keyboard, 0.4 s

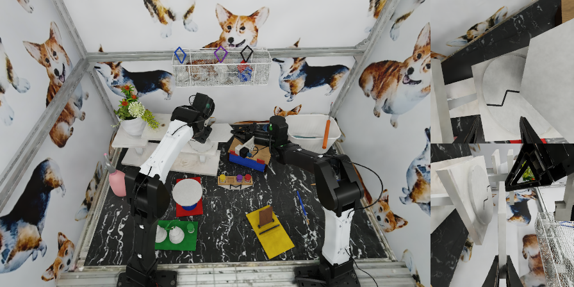R 66 664 623, -93 11 36, -8 -99 11, 7. L -82 650 612, -6 82 57, 87 32 -38, 44. Camera 884, -1 76 65, 100 1 0

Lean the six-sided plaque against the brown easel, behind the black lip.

R> d30 r13 s33 k7 e3 l4 x7 L> x1
